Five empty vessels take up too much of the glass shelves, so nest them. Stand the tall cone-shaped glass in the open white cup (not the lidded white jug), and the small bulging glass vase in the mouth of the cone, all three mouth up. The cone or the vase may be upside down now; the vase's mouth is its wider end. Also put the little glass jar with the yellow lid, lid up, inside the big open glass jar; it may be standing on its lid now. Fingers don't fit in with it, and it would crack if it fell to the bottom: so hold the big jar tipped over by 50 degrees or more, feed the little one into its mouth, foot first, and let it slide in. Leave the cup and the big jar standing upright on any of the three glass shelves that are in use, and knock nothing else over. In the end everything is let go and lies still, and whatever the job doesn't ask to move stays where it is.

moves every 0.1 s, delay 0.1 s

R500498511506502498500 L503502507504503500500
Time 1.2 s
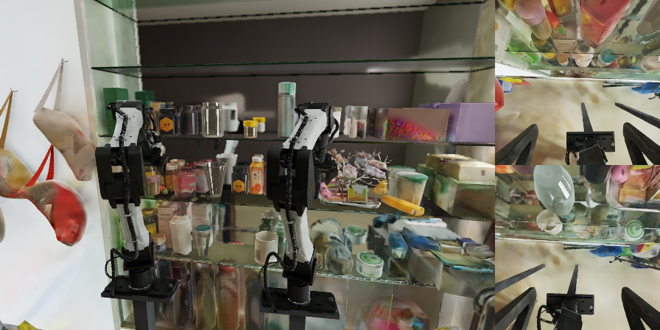C512 R554563456503589546599503488094 L417560470505588548599501487094

R499495521511504496500 L505503515507505500500
R491494529517503495500 L507509519509507499500
R484492532520502496500 L509509521511508499500
R477490533523501497500 L512512520512509499500
R474488534524501498500 L514512520513510498500
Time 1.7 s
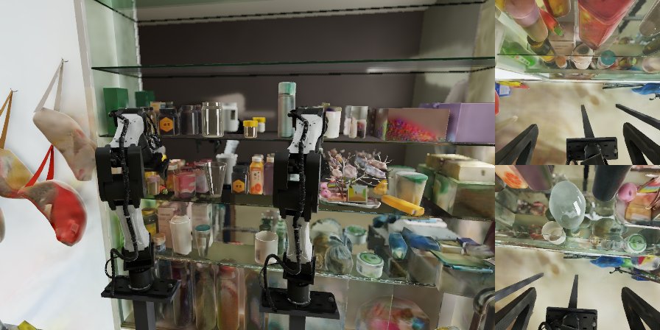C512 R547563464503581558600501493094 L418566474508586550599501484094

R482488528520503499500 L511507517511509499500
R482487528521503500500 L511507517512509499500
R479486530523503501500 L512509519512509499500
R479488525520502501500 L512508515511509498500
R477485526522502502500 L512508516511509498500
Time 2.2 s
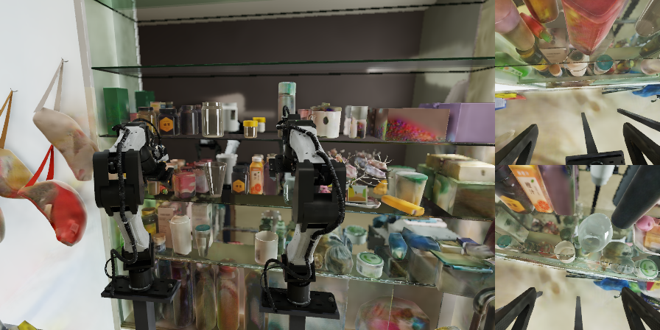C512 R535564473499569573600501501094 L420575477513583554597500477094

R475483527523503503500 L513509517512509498500
R477485523521502503500 L512508515511508499500
R475486524521503503500 L513509515511509499500
R474485525522503504500 L513508516512509499500
R475486521520503504500 L513508514511509498500
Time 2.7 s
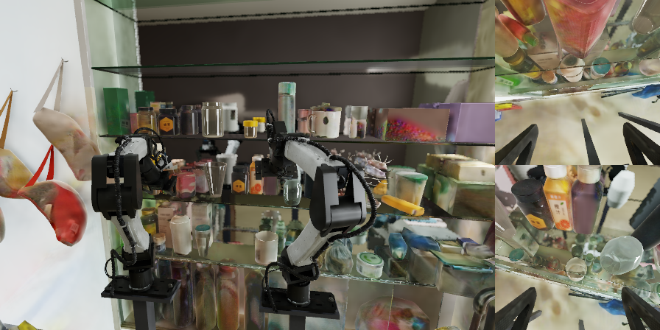C512 R522565481495555583600500506094 L423583481518580557596500471094

R473484520520503505500 L514510514511509498500
R470482520522504506500 L514510516513509498500
R475485517518504505500 L513507514512508499500
R474487516518504505500 L513507514512509498500
R472485516519505506500 L514507516513510498500
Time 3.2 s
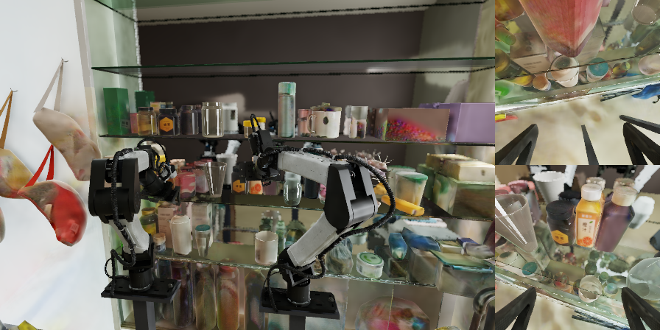C512 R510564486491540591599500510094 L426591484523577560594499465094

R464490513520503505500 L516513515513510498500
R464489511521504505500 L517515514514511498500
R468487509521505506500 L517513515514511498500
R469485507520506507500 L515511515515510498500
R471483505519506508500 L516510515515510498500
